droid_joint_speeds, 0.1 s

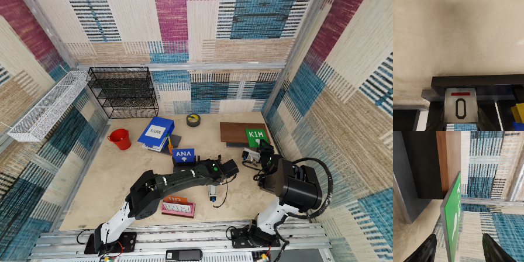R joints -23 103 24 72 -19 -93, 404 -419 105, 99 -8 -10, 10 0 99, 59. L joints -67 137 117 -58 -28 116, 275 -134 45, 51 1 -86, -1 100 1, 36. Camera -66 -59 784, 65 -1 -76, -3 -100 -1

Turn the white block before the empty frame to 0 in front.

[0.00, 0.00, 0.00, 0.00, 0.00, 0.00, 0.39, -0.02, -0.35, 0.21, -0.16, 0.03, -0.03, 1.00]
